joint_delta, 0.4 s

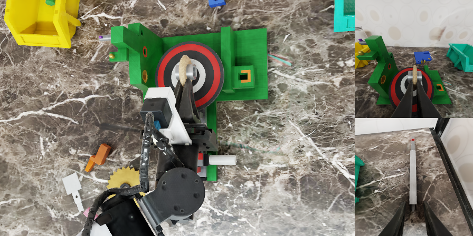R joints -19 120 72 2 -7 -7, 504 -453 23, 69 -10 -72, -15 -99 0, 36. L joints -56 114 59 28 -53 -23, 383 -6 113, 97 2 -26, 2 -100 0, 8. Camera 299 -189 692, 7 32 -95, 3 -95 -32

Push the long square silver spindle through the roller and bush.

R502521520511503502501 L500500500500500500492
